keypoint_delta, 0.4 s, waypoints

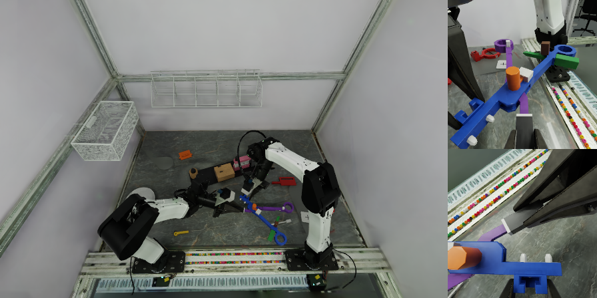R 110 723 339, -39 74 -54, -78 4 63, 26. L 61 725 284, 96 22 -18, -18 -3 -98, 15. Camera 871, 1 77 64, 100 -1 0

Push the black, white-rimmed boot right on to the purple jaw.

R494501502484500510503496496 L508498500494498479502499508
